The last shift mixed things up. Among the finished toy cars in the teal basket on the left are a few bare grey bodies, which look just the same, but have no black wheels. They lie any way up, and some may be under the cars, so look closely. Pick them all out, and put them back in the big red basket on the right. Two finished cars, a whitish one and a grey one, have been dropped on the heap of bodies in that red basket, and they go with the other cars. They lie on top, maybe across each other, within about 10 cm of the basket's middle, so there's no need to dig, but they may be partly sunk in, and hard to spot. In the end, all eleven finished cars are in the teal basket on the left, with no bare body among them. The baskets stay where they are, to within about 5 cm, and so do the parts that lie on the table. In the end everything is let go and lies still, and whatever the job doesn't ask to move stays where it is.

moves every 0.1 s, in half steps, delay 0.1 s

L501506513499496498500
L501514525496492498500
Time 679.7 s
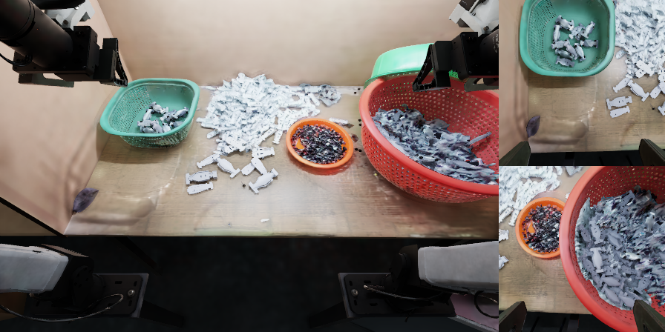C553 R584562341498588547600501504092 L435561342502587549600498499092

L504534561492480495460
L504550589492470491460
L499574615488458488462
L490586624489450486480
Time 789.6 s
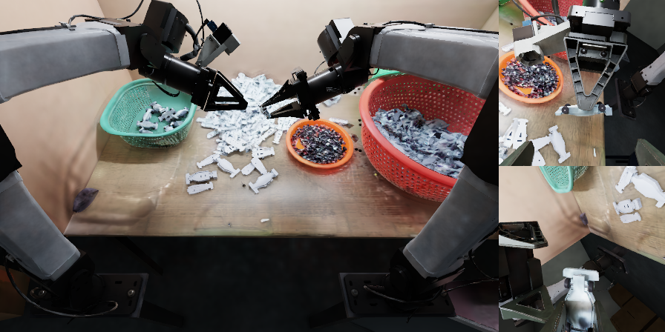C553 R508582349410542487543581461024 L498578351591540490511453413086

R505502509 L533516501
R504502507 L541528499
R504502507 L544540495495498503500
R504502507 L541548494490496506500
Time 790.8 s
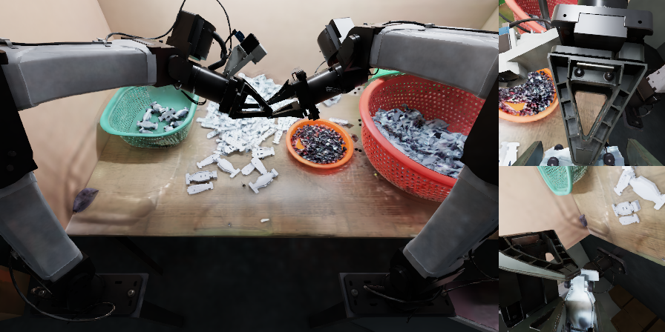C553 R508583350410542487544581460024 L511582350592539490509455411067

L497516495495498503488
L498514492494500501488
L498514492494500501488
L498514492494500501494
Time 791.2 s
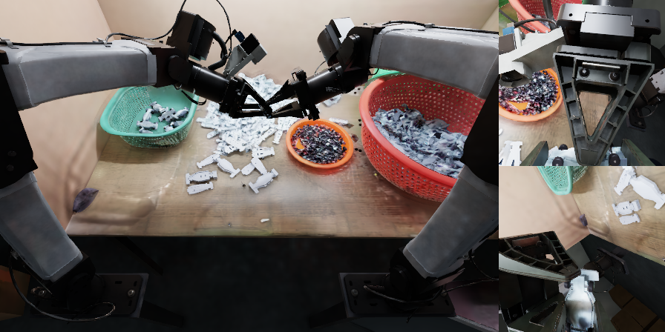C553 R508583350410542487544581460024 L511582351592539491510456411062

L498514492494500501494
L498514492494500501494
L498512492494500501504
L498512492494500501500
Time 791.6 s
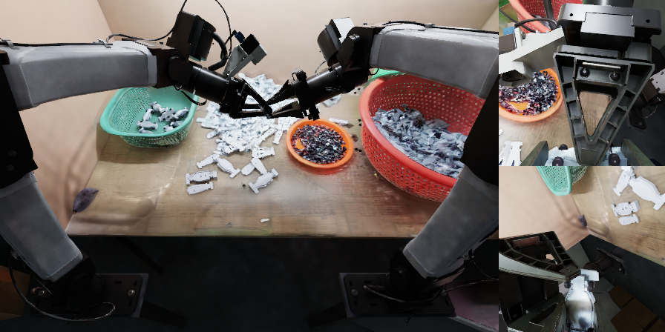C553 R508583350411543488544580460024 L511583351592539491510455411062

L498510492495500503500
L498510492495500503500
L498508492
L498508492
L498508492
L498508492
L498510492
L498508492
R500496500501500502519 L497508495
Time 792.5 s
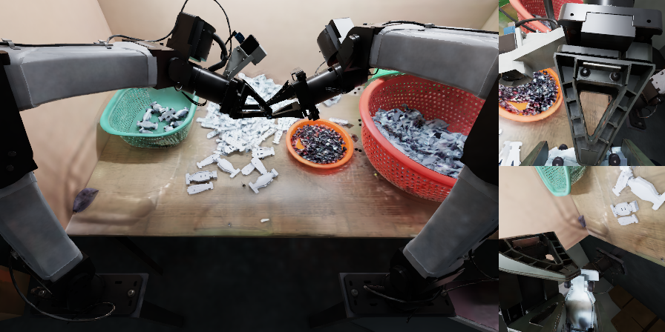C553 R508583350411543488544580460024 L511583351592539491510455411062

R500496500501500502519 L499508494
R499496498501500502511 L498504497
L502492503
L500492504
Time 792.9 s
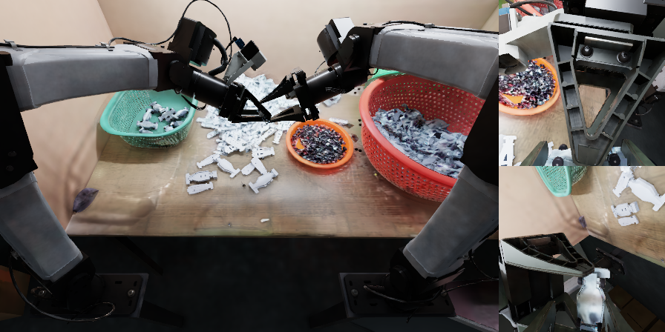C553 R508583350411543488544580460042 L510585349591540489511452413062

L500492504
R503498498 L499490505
R506496499 L494488506
R519490500 L479484512
R533486504 L465480519504496500500
R551480519504502500540 L446480551510486508500
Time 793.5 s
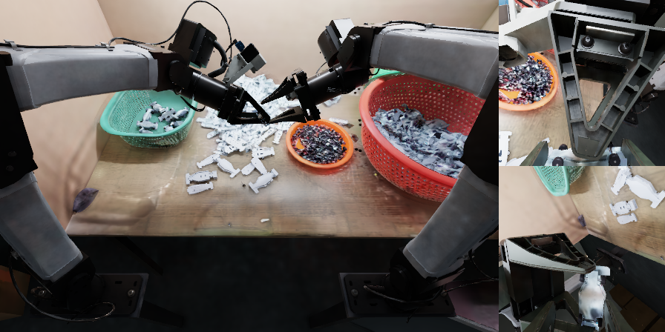C553 R510583349411544487545578457042 L509587347590541486511447416062

R561478531511506498540 L425480584512474516500
R567492542513510495523 L413486624516458527500
R569506545513512490505 L408502650518448538500
R563516544511514487500 L388528660512438551500
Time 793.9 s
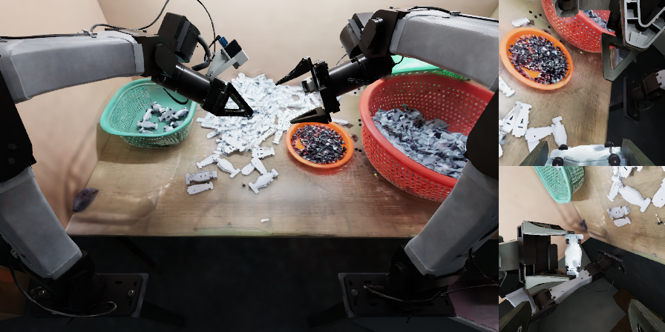C553 R519580353411544493543579456085 L499587356586550495527445421062

R560522541510514485500 L370542661505432560500
R544520532506512487500 L351538652505428562500
R533516524506508490500 L339532645506428564500
R519512517504504491500 L321524630504428565500
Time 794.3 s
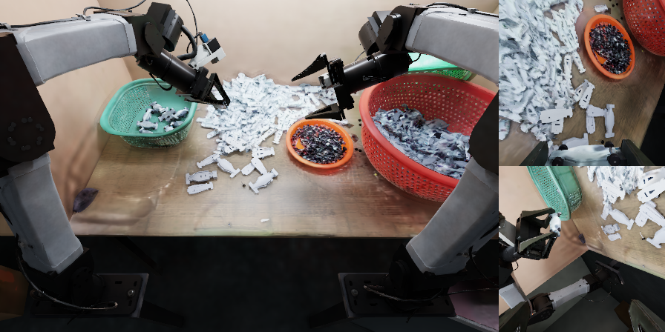C553 R528581358413549502543579455086 L478597376563576516568456441062

R513510511503502493500 L308520619503428568500
R511508510503500493500 L300516603503430568500
R508508509 L299510589505434567500
R508506509 L316518574503442559500
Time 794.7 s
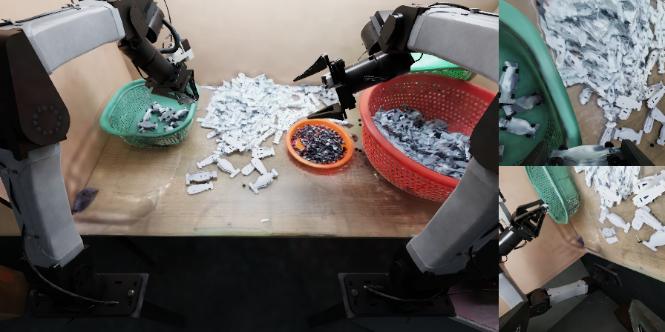C553 R528582359413550502544578456086 L456603387534591523591475466062

R508506509 L330528566501450553500
R508506509 L369546557500462539500
R508506509 L398556551499474529500
R508508509 L429552545501482521500
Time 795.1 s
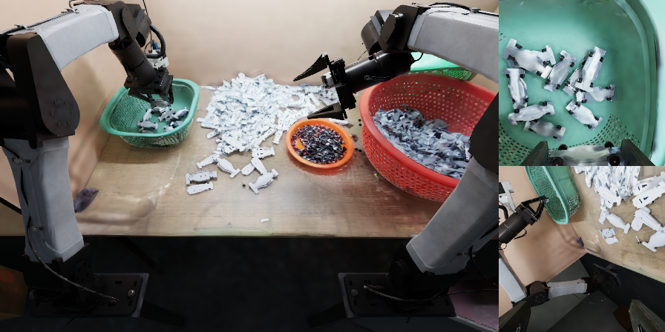C553 R528582359413550503544578456086 L436612392509597521599494487062

R507508508 L445544544505488516500
R507508508 L454530544507490512500
R507508508 L458524539506492510500
R507508508 L460524538508492509500
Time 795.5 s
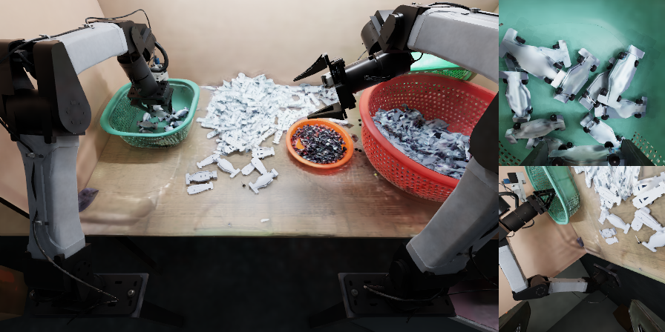C553 R528582359413550503544578456086 L432623394504599515599497490062

R507506508 L461520540509492511500
R507506508 L461512537511492510500
R507502503 L462508534508492509500
R505502501 L464498533511494510500
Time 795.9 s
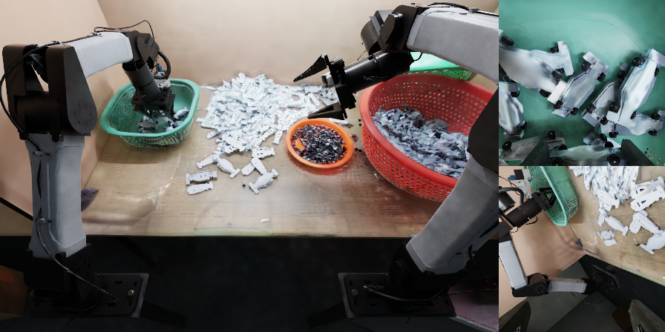C553 R529582360414551503545578457086 L432629395504599513600497491062

R504502502 L463492531511494510500
R504502502 L463484531512494509515
L463484531512494509515
L464474533515494510509
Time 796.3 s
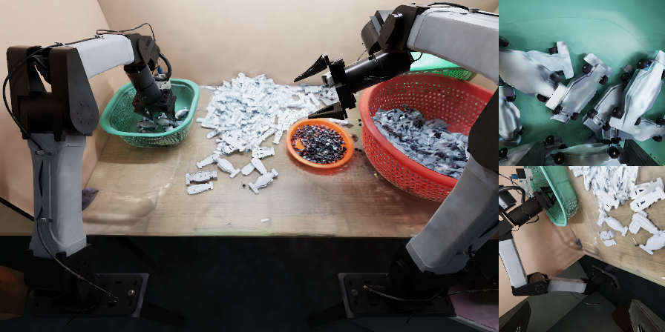C553 R529583360414551503545578457086 L432630395504599513600497491076

L465464535517494509500
L464440538521494508500
L465416539528494509500
L465386542533494508500
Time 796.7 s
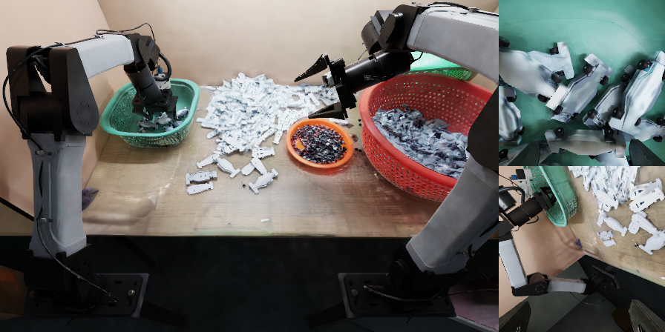C553 R529583360414551503545578457086 L432630396504599513600497491076

L466358544537494508500
L465346542533494508500
L465348539528494509500
L464368533523494507500
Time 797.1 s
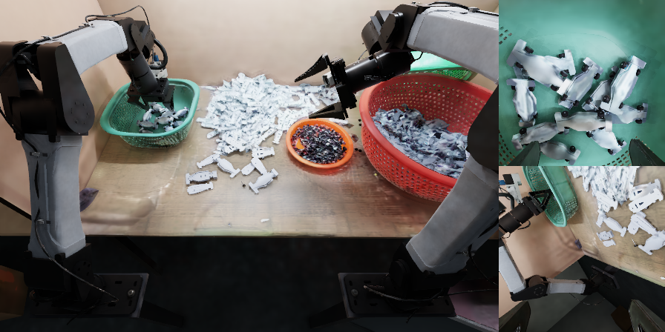C553 R529583360414552503545578457086 L432616397504598518600497491076

L464392526517494509500
L464426521512494509500
L465460523511494510500
L464482521508494509500
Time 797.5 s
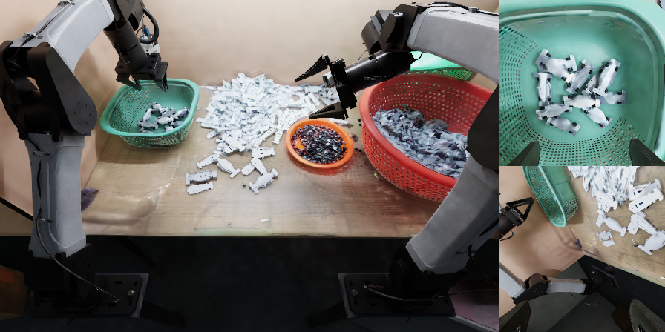C553 R529583360414552503546578457086 L432603397504598521600497491076

L464488521508494509500
L465484523511494510500
L464482521512494509500
L464482521512494509500
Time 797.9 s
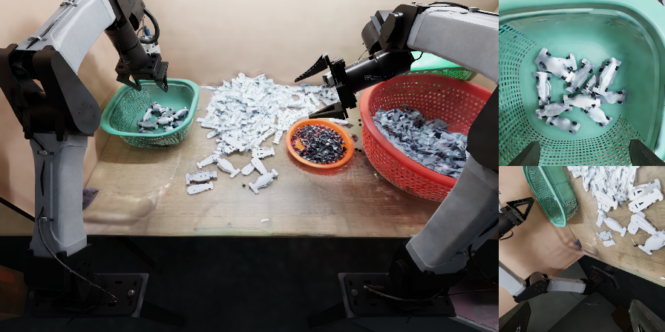C553 R529583360414552503545578457086 L432604397504598520600497491076

L464482521512494509500
L464484517510494508500
L464484517510494508500
L464484517510494508500
L464482517510494508500
L464484517510494508500
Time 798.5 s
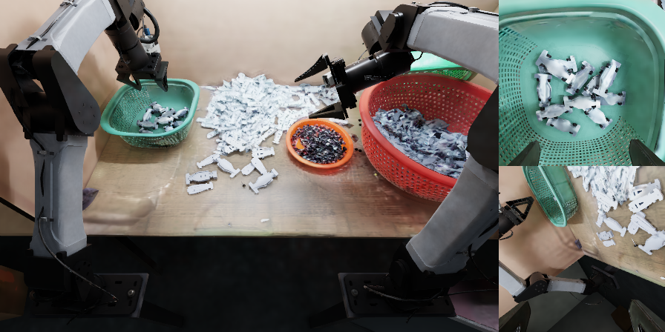C553 R529583360414552503545578457086 L431603398504598521600498491076

L470484516510494508500
L477484516510496508500
L479484515509496507500
L480484514509496507500
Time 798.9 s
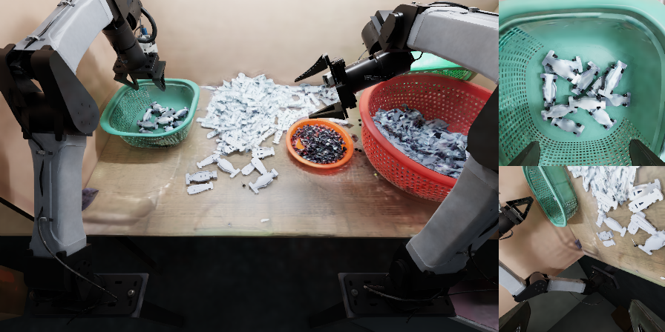C553 R529583360414552503545578457086 L430603398503598521600499492076

L480484514509496507500
L480484514509496507500
L480484514509496507500
L480484514509496507500
L482484513508496505500
L487486513507498503500
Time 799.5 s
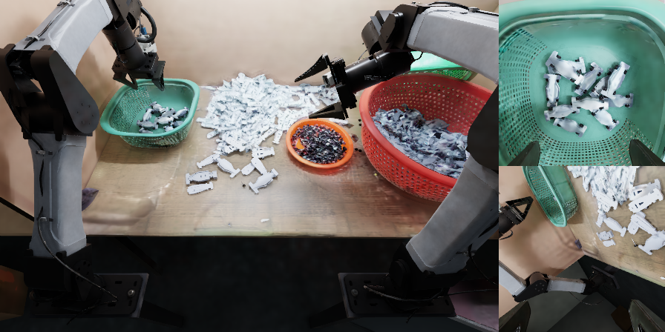C553 R529583360414552503546578457086 L428602399501597523600501493076

L491492508
L495500503
L497504502
L497504502
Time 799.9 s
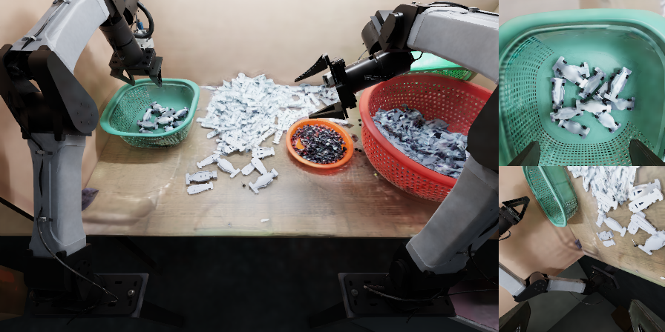C553 R529583360414552503546578457086 L428601400500597525600501494076

L498504501
L497506499
L497508499
L497508499
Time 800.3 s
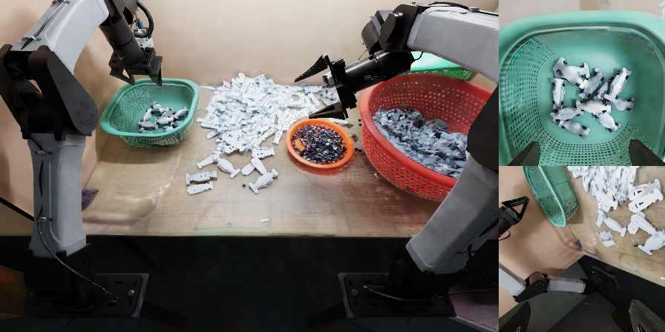C553 R529583360414552503546578457086 L428600400500597525600501494076

L497508499
L497508499
L497508499
L497506499
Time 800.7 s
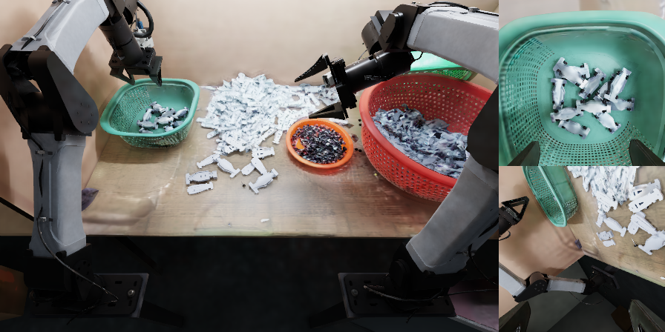C553 R529583360414552503546578457086 L428600400500597525600501494076

L497506499
L497506499
